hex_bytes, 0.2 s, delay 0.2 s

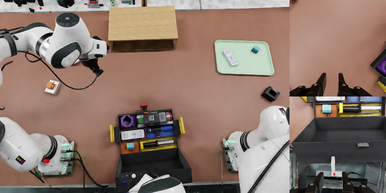R -27 751 -137, 1 100 -1, 99 -1 12, 37. L -245 777 398, -1 100 -1, 73 0 -69, 26. Camera 1048, 0 94 33, 100 0 0

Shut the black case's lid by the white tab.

80680180580080080098C800800800800800800B7D
